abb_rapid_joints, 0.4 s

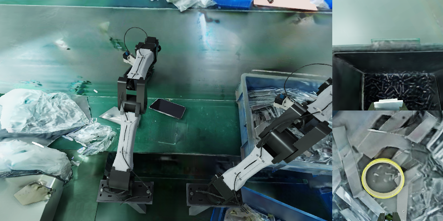R joints -53 114 103 -77 -8 -99, 252 -462 140, 13 6 -99, 72 -69 5, 9. L joints -7 153 144 -70 -26 -65, 556 180 51, 23 41 -88, 87 -49 0, 22. Camera -132 13 835, 52 2 -85, 4 -100 0
T_ROB_R: MoveAbsJ [-52.8,113.8,102.6,-77.2,-7.8,-98.5], vmax, fine, tool0;
T_ROB_R: g_MoveTo 8.8;
T_ROB_L: MoveAbsJ [-6.8,152.7,143.8,-69.5,-25.9,-64.5], vmax, fine, tool0;
T_ROB_L: g_MoveTo 21.9;

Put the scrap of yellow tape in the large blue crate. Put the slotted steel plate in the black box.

T_ROB_R: MoveAbsJ [-54.3,116.9,93.0,-67.5,-7.4,-103.3], vmax, fine, tool0;
T_ROB_R: g_MoveTo 0.0;
T_ROB_L: MoveAbsJ [-6.8,154.2,144.8,-69.9,-25.5,-64.6], vmax, fine, tool0;
T_ROB_L: g_MoveTo 0.3;
